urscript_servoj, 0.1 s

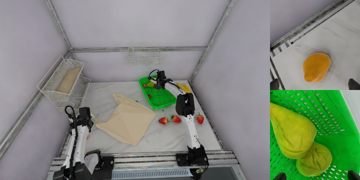R joints 14 145 128 -29 12 -53, 648 -178 89, 71 -3 -70, 62 -45 65, 81. L joints 14 57 40 -52 -30 -35, 181 436 123, 18 56 -81, 83 -52 -18, 92. Camera -123 75 860, 66 -2 -75, -3 -100 0
servoj([0.2493, 2.5338, 2.2401, -0.5006, 0.2051, -0.9275]) # right
rq_move(31) # right
servoj([0.2507, 0.9895, 0.6993, -0.9143, -0.5238, -0.6122]) # left
rq_move(2) # left

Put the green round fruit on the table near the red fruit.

servoj([0.2176, 2.6790, 2.4060, -0.5358, 0.1976, -0.9742]) # right
rq_move(29) # right
rq_move(0) # left
